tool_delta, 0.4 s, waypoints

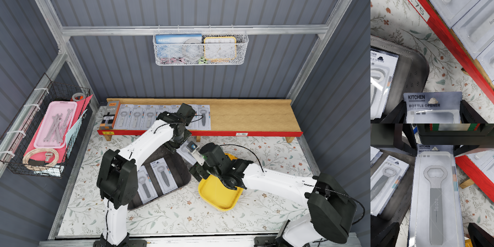R 49 764 413, -41 69 60, 67 -22 71, 88. L -40 763 500, -1 94 33, 68 -24 70, 67. Camera 902, -1 78 62, 100 1 0

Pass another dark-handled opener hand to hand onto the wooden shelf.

R502501503500500500501 L500500500500500500486
